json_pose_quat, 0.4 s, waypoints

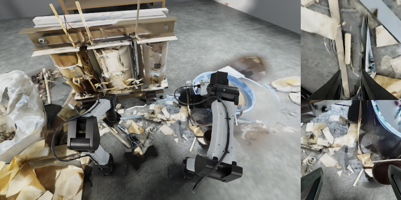R 278 -267 310, 49 2 -87, 3 -100 0, 98. L 254 242 74, -8 5 -99, 78 -62 -10, 30. Camera -126 -25 829, 63 3 -78, 4 -100 -1
{"right": {"position": [0.278, -0.267, 0.310], "rotation": [0.005, -0.967, -0.016, -0.256], "gripper": 0.098}, "left": {"position": [0.254, 0.242, 0.074], "rotation": [0.042, -0.900, -0.432, 0.027], "gripper": 0.030}}

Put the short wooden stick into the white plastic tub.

{"left": {"position": [0.265, 0.256, 0.049], "rotation": [0.055, -0.906, -0.419, 0.018]}}
